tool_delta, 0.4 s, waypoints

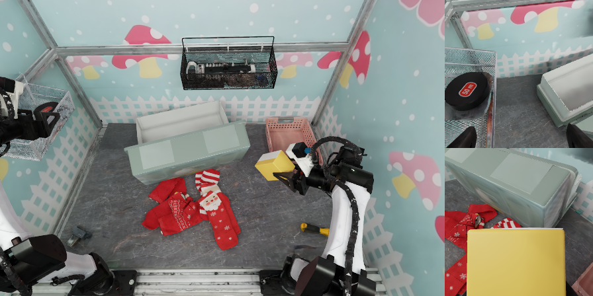R 183 584 385, -75 39 54, 57 -4 82, 53. L -501 438 463, 10 43 90, 99 2 -12, 77. Camera 881, 0 78 62, 100 0 0

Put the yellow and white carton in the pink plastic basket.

R455625507468465534490 L482411528521483512491
